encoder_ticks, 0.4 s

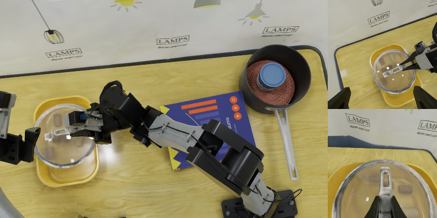R joints 48 118 66 25 -40 -18, 273 228 102, -1 93 -36, 100 1 0, 18. L joints 37 75 82 -76 32 54, 266 317 260, 55 -25 -80, -40 -92 0, 92. Camera 59 24 1056, 24 -4 -97, -16 -99 0
2589,3389,2793,2333,1598,1843,18,2464,2904,2976,1185,2410,2664,92

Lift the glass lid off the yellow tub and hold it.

2580,3304,2799,2243,1613,1852,0,2464,2904,2976,1185,2410,2664,92
